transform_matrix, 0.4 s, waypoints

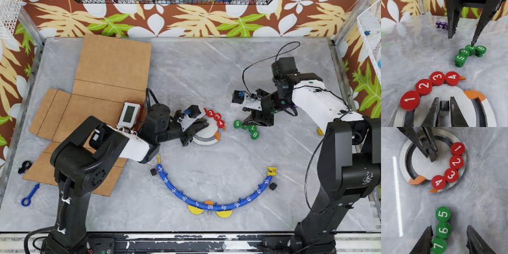R 390 -184 65, 8 52 -85, 99 -14 1, 45. L 377 -52 38, 35 -88 -32, -93 -37 -1, 11. Camera -4 -2 854, 41 -1 -91, -1 -100 0
right matrix: 0.109 0.991 0.082 0.390 0.846 -0.136 0.516 -0.184 0.522 0.013 -0.853 0.065; gripper: 0.045
left matrix: 0.104 -0.930 0.353 0.377 -0.299 -0.368 -0.880 -0.052 0.949 -0.014 -0.316 0.038; gripper: 0.011

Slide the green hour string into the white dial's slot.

right matrix: 0.106 0.992 0.070 0.380 0.860 -0.127 0.494 -0.189 0.499 0.007 -0.866 0.065; gripper: 0.046
left matrix: 0.119 -0.933 0.339 0.371 -0.316 -0.359 -0.878 -0.038 0.941 -0.002 -0.338 0.038; gripper: 0.000
